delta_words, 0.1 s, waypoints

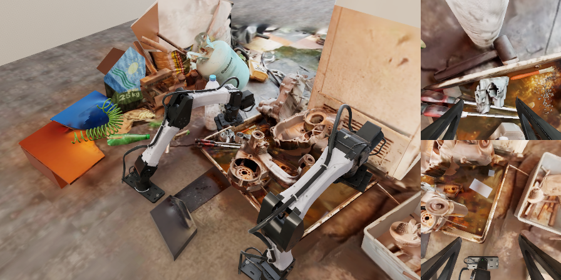R 402 662 565, 30 88 38, 79 0 -61, 92. L 82 865 1056, -9 93 36, 94 -4 35, 84. Camera 969, 0 67 74, 100 0 0

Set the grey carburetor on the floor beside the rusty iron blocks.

R right 0 L left 1 down 28 away 4 ccw 1 open 1
